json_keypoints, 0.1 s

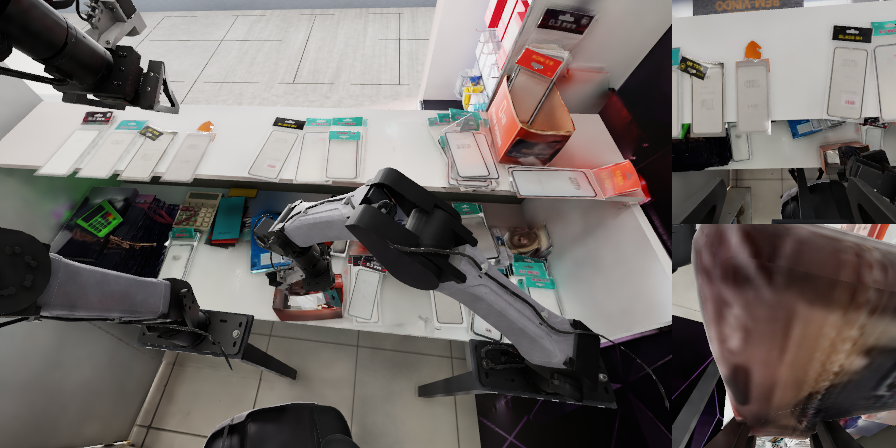R 168 89 -197, 2 -18 -98, 96 28 -3, 35. L 275 353 216, 46 2 -89, -4 -100 -4, 89. Camera -83 -8 474, 52 11 -84, 12 -99 -6
{"right": {"points": [165.4, 110.2, -79.0, 141.4, 80.9, -196.2, 194.4, 96.4, -197.9]}, "left": {"points": [220.1, 350.1, 322.5, 272.8, 298.2, 213.4, 276.7, 407.3, 218.0]}}

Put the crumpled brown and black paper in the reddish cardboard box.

{"right": {"points": [161.2, 120.2, -90.6, 138.9, 87.1, -206.5, 185.8, 104.0, -209.6]}, "left": {"points": [218.0, 349.9, 327.4, 272.7, 293.6, 221.2, 275.4, 403.9, 221.4]}}
